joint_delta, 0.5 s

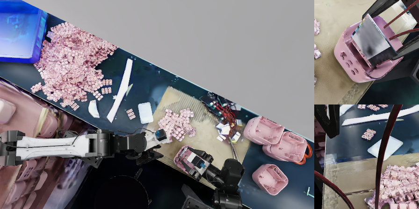R joints 18 55 25 -13 -53 -37, 185 -104 146, 16 90 -40, 98 -18 0, 53. L joints -60 67 48 -23 10 -24, 150 -5 173, 22 -71 -66, -70 -59 40, 36. Camera 149 2 1014, 18 9 -98, 46 -89 0

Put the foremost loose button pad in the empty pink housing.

R501500482516499501497 L500501500497500500499
